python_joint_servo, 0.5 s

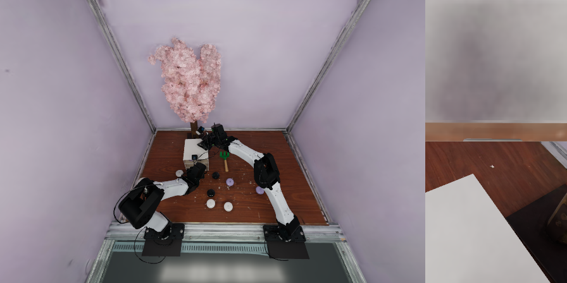R joints 37 137 119 -17 -21 -16, 482 140 160, 40 75 -53, 89 -46 2, 47. L joints -37 87 33 11 -31 -26, 338 164 76, 81 5 -58, 6 -100 0, 16. Camera -116 50 876, 64 2 -77, 1 -100 -1
right.servo_j([0.654, 2.384, 2.082, -0.297, -0.358, -0.271])
right.gripper.move(0.047)
left.servo_j([-0.641, 1.518, 0.576, 0.189, -0.542, -0.450])
left.gripper.move(0.016)

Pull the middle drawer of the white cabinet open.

right.servo_j([0.651, 2.390, 2.078, -0.338, -0.364, -0.269])
right.gripper.move(0.046)
left.servo_j([-0.838, 1.322, 0.445, -0.001, -0.691, -0.628])
left.gripper.move(0.000)
